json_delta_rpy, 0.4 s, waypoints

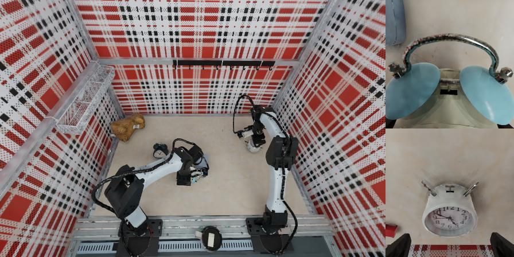R 454 -340 86, -1 -17 -99, 100 1 -1, 92. L 223 96 83, 13 -2 -99, -99 6 -13, 80. Camera -123 76 888, 64 -2 -77, -2 -100 2

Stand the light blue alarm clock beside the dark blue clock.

{"right": {"position": {"x": -0.3, "y": 0.0, "z": 0.0}, "rotation": {"roll": 0.0, "pitch": 0.0, "yaw": -0.1}}, "left": {"position": {"x": 29.0, "y": 81.0, "z": 15.3}, "rotation": {"roll": -20.4, "pitch": -4.4, "yaw": 25.3}, "grip": 0.43}}
